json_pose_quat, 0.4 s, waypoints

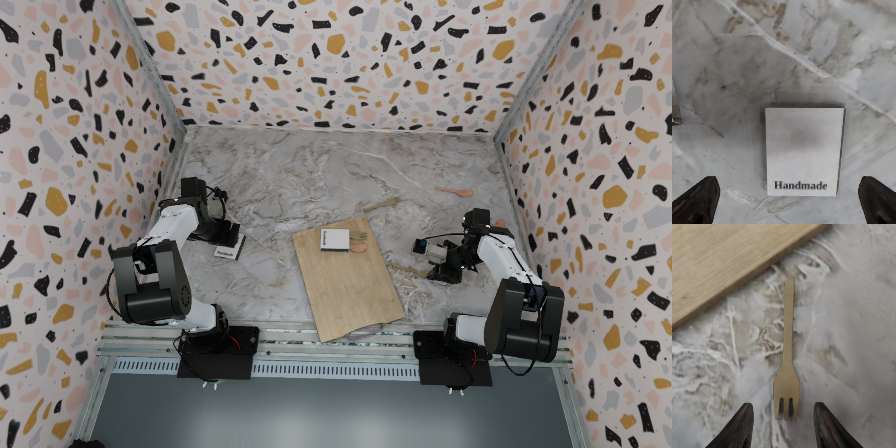R 195 -262 50, 9 40 -91, 97 -26 -1, 44. L 277 339 58, 25 -5 -97, -16 -99 0, 91. Camera -190 14 960, 50 -1 -87, 2 -100 2
{"right": {"position": [0.195, -0.262, 0.050], "rotation": [0.134, -0.777, -0.593, -0.163], "gripper": 0.044}, "left": {"position": [0.277, 0.339, 0.058], "rotation": [0.013, 0.989, -0.082, 0.126], "gripper": 0.091}}

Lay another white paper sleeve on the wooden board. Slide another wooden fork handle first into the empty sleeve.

{"right": {"position": [0.198, -0.258, 0.031], "rotation": [0.132, -0.776, -0.594, -0.164], "gripper": 0.050}, "left": {"position": [0.278, 0.323, 0.040], "rotation": [0.011, 0.989, -0.081, 0.122], "gripper": 0.092}}
